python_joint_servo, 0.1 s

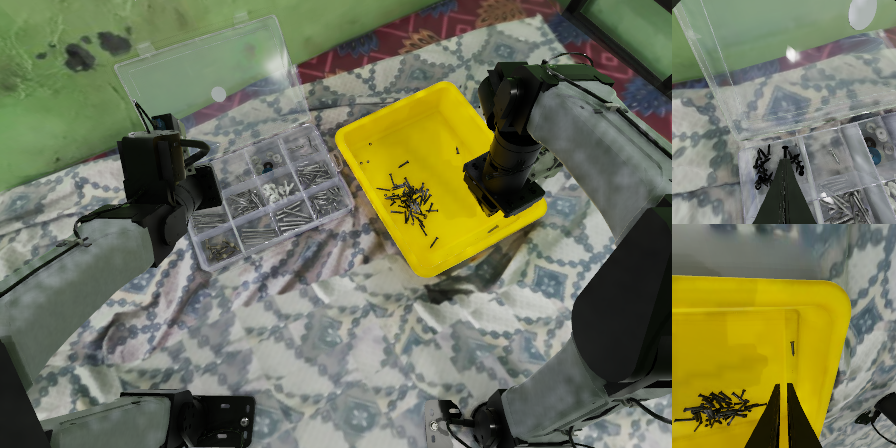R joints 2 111 86 -73 9 64, 327 -246 72, -14 -16 -98, -87 -46 20, 9. L joints 0 88 42 -3 -8 -10, 383 253 61, 65 14 -74, 22 -98 1, 2. Camera 93 1 622, 35 1 -94, 2 -100 -1
right.servo_j([0.030, 1.939, 1.497, -1.278, 0.159, 1.124])
right.gripper.move(0.009)
left.servo_j([0.000, 1.545, 0.734, -0.044, -0.140, -0.173])
left.gripper.move(0.002)

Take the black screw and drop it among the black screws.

right.servo_j([0.012, 1.969, 1.471, -1.271, 0.176, 1.126])
right.gripper.move(0.008)
left.servo_j([0.011, 1.555, 0.715, -0.034, -0.147, -0.168])
left.gripper.move(0.000)
